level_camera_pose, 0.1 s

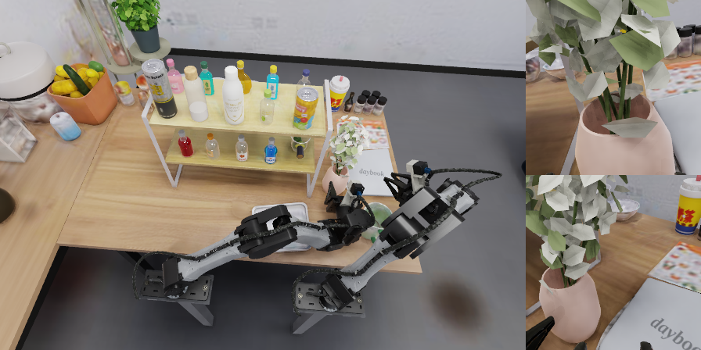R 422 750 501, -55 24 80, 83 1 56, 30. L 283 825 516, 1 3 100, 99 16 -2, 65. Camera 932, 2 83 56, 100 -3 0
R605688375445524580583501556030 L571706379501503600599516498065

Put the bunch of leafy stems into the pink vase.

L569692372514511598599505485066
